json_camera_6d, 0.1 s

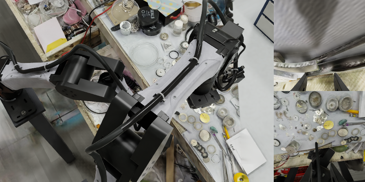R 140 23 778, -1 44 90, 33 85 -42, 30. L -67 186 1021, -38 42 82, -2 89 -46, 43. Camera 823, 0 -44 -90
{"right": {"position": [0.140, 0.023, 0.778], "rotation": [0.943, -0.295, 0.153, 0.333, 0.846, -0.416], "gripper": 0.030}, "left": {"position": [-0.067, 0.186, 1.021], "rotation": [0.924, 0.195, 0.330, -0.021, 0.886, -0.463], "gripper": 0.043}}

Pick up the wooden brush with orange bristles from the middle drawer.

{"right": {"position": [0.140, 0.023, 0.778], "rotation": [0.943, -0.295, 0.154, 0.333, 0.846, -0.417], "gripper": 0.030}, "left": {"position": [-0.067, 0.173, 1.024], "rotation": [0.925, 0.183, 0.334, -0.026, 0.906, -0.423], "gripper": 0.043}}
